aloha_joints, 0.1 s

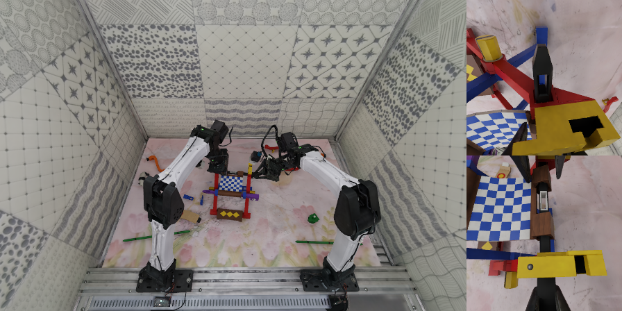R joints 21 105 89 -49 -38 -55, 366 -53 165, 8 70 -71, 99 -11 1, 16. L joints -26 118 118 -78 11 -109, 380 90 180, 10 -28 -96, 98 -12 14, 34. Camera -118 57 881, 64 -1 -77, 0 -100 0
[-0.451, 2.056, 2.066, -1.361, 0.192, -1.910, 0.37, 0.371, 1.838, 1.556, -0.848, -0.670, -0.955, 0.17]

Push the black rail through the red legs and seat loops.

[-0.451, 2.047, 2.060, -1.357, 0.190, -1.908, 0.37, 0.371, 1.838, 1.556, -0.848, -0.670, -0.955, 0.00]
